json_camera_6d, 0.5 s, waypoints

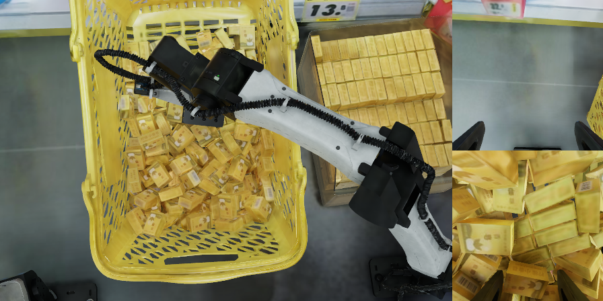R -40 -99 915, -10 -11 99, 11 -99 -10, 56. L -400 -59 736, -4 -18 98, 100 -10 2, 94. Camera 985, 0 -28 -96
{"right": {"position": [-0.040, -0.099, 0.915], "rotation": [-0.988, -0.102, -0.112, 0.113, -0.989, -0.098], "gripper": 0.056}, "left": {"position": [-0.400, -0.059, 0.736], "rotation": [-0.089, -0.979, -0.184, 0.995, -0.095, 0.023], "gripper": 0.094}}

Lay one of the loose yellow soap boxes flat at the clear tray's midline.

{"right": {"position": [-0.036, -0.098, 0.915], "rotation": [-0.990, -0.097, -0.099, 0.107, -0.990, -0.096], "gripper": 0.051}, "left": {"position": [-0.400, -0.059, 0.736], "rotation": [-0.089, -0.979, -0.184, 0.995, -0.095, 0.023], "gripper": 0.094}}
